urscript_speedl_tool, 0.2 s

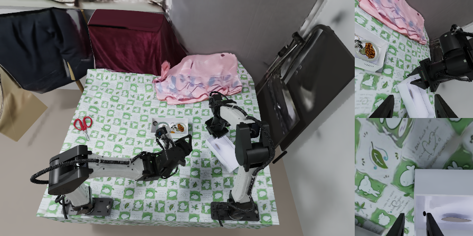R 204 891 488, -1 100 1, 56 1 -83, 27. L 52 759 396, 45 32 84, 63 -78 -4, 50. Camera 932, 2 83 55, 100 -3 0

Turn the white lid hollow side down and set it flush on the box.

speedl(in_tool([0.000, 0.000, 0.000, 0.00, 0.00, 0.00]), a=5) # right
rq_move(185) # right
speedl(in_tool([-0.006, 0.024, -0.017, -0.14, 0.10, -0.15]), a=5) # left
rq_move(123) # left
